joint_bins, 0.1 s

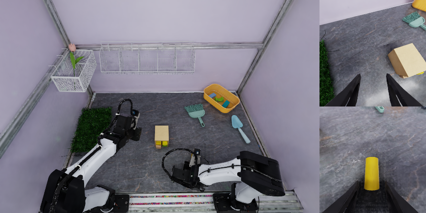R joints 73 93 36 -32 45 86, 180 -126 17, 68 -19 -71, -26 -97 1, 55. L joints -19 72 45 -19 -1 1, 333 183 138, 66 -23 -72, -34 -94 -1, 54. Camera -126 59 878, 64 -1 -77, -1 -100 0

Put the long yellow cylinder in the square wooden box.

128 128 128 128 128 128 141 128 128 128 128 128 128 152
